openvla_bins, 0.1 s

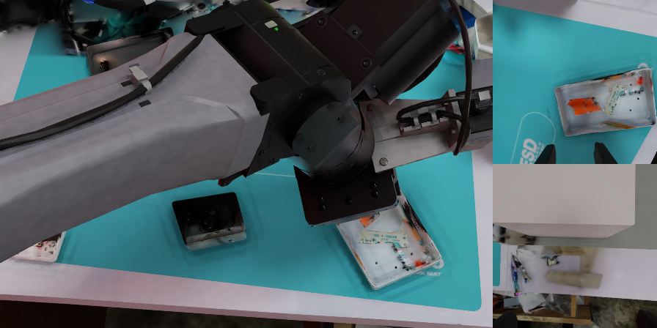R 405 -70 424, 10 -1 99, 99 1 -10, 92. L 89 4 678, 30 19 93, 19 95 -26, 31. Camera 703, -11 -46 -88

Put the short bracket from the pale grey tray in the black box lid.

128 128 128 128 128 128 255 136 129 128 125 127 138 72
